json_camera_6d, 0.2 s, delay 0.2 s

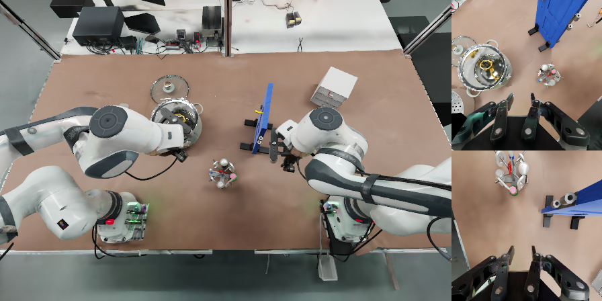R 245 41 759, 1 34 94, 9 -94 34, 41. L -173 3 688, 16 16 97, 75 62 -23, 43. Camera 935, -1 -35 -94
{"right": {"position": [0.245, 0.041, 0.759], "rotation": [-0.996, -0.085, 0.041, 0.094, -0.936, 0.339], "gripper": 0.041}, "left": {"position": [-0.173, 0.003, 0.688], "rotation": [0.641, -0.768, 0.021, 0.750, 0.620, -0.230], "gripper": 0.043}}

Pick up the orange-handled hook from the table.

{"right": {"position": [0.267, 0.040, 0.755], "rotation": [-0.987, -0.146, 0.062, 0.158, -0.926, 0.344], "gripper": 0.041}, "left": {"position": [-0.173, 0.003, 0.688], "rotation": [0.640, -0.768, 0.020, 0.751, 0.620, -0.229], "gripper": 0.044}}
